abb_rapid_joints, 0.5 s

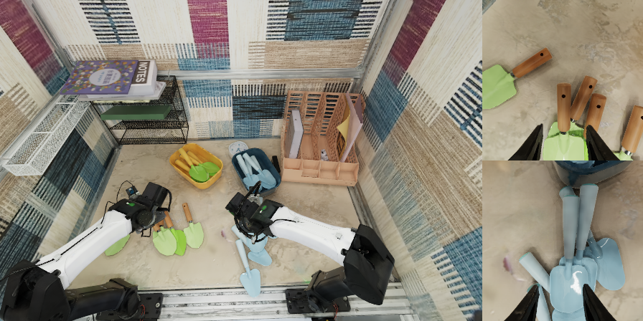R joints 52 81 58 -48 20 49, 233 -103 110, 44 3 -90, -1 -100 -3, 44. L joints -23 71 48 -48 -27 -55, 263 273 108, 42 31 -85, 59 -81 0, 44. Camera -120 -60 882, 64 -1 -77, -3 -100 -1
T_ROB_R: MoveAbsJ [51.8,80.9,57.5,-47.8,19.8,49.4], vmax, fine, tool0;
T_ROB_R: g_MoveTo 43.7;
T_ROB_L: MoveAbsJ [-23.4,71.5,47.9,-48.3,-27.3,-54.7], vmax, fine, tool0;
T_ROB_L: g_MoveTo 44.2;

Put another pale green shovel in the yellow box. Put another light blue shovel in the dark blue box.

T_ROB_R: MoveAbsJ [51.8,79.4,55.5,-49.7,21.4,50.2], vmax, fine, tool0;
T_ROB_R: g_MoveTo 45.0;
T_ROB_L: MoveAbsJ [-23.9,70.3,46.0,-47.9,-27.1,-54.7], vmax, fine, tool0;
T_ROB_L: g_MoveTo 45.0;
